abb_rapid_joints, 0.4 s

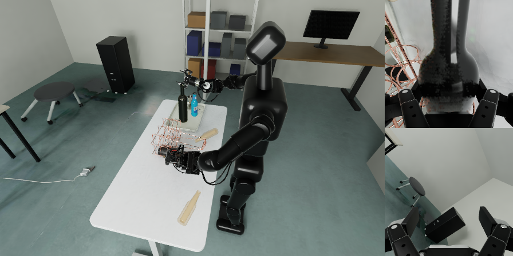R joints 49 -25 42 17 12 27 21, 626 -497 284, 98 -15 13, -19 -54 82, 87. L joints -50 24 -4 -58 49 -19 -11, 438 106 40, 41 -68 -61, -1 67 -74, 71. Camera 101 954 1020, 21 -74 -64, -96 -27 0
T_ROB_R: MoveAbsJ [48.7,-24.6,41.7,16.9,11.7,27.3,21.2], vmax, fine, tool0;
T_ROB_R: g_MoveTo 87.4;
T_ROB_L: MoveAbsJ [-50.0,23.9,-3.7,-58.2,49.4,-19.4,-11.0], vmax, fine, tool0;
T_ROB_L: g_MoveTo 70.7;

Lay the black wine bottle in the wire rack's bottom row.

T_ROB_L: MoveAbsJ [-52.1,19.1,-3.7,-48.2,49.7,-23.7,-14.2], vmax, fine, tool0;
T_ROB_L: g_MoveTo 29.2;
